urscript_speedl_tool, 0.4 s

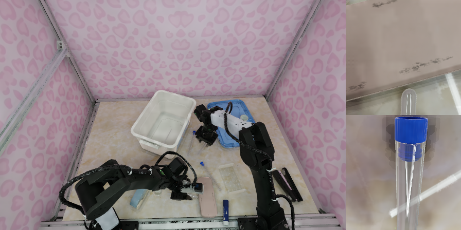R 155 863 510, -3 100 0, 81 2 -58, 42. L 64 866 248, 62 77 -14, -22 1 -97, 38. Camera 885, -1 77 63, 100 2 0

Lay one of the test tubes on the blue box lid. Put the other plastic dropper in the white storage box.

speedl(in_tool([-0.001, 0.000, 0.000, 0.00, 0.00, 0.00]), a=5) # right
rq_move(143) # right
speedl(in_tool([0.000, 0.000, 0.000, 0.00, 0.00, 0.00]), a=5) # left
rq_move(152) # left
